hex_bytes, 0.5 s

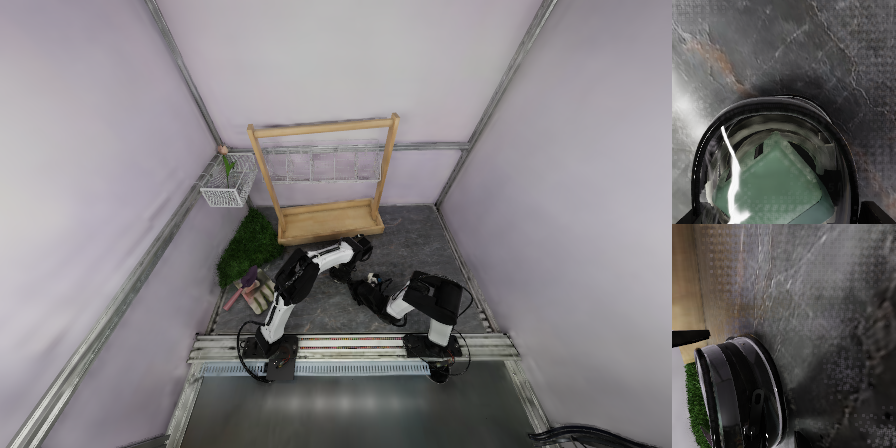R 53 868 351, -52 51 69, 30 86 -40, 15. L 16 846 396, -18 98 12, 48 -2 88, 71. Camera 884, -1 78 63, 100 1 0

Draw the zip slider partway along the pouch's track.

87D80080B80053867CD5D8038058058008008004B0
